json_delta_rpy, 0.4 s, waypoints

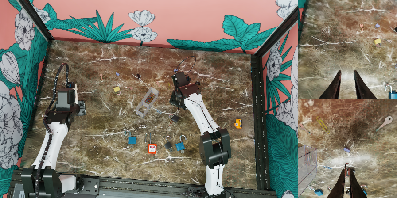R 415 -139 67, 11 4 -99, -24 -97 -7, 9. L 353 324 127, 48 3 -88, 15 -99 5, 29. Camera 61 -17 1226, 30 2 -95, 8 -100 0

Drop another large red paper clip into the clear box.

{"right": {"position": {"x": 24.8, "y": 116.0, "z": 98.0}, "rotation": {"roll": 14.0, "pitch": -8.7, "yaw": -14.3}, "grip": 0.05}, "left": {"position": {"x": 0.1, "y": 0.0, "z": 0.1}, "grip": 0.31}}
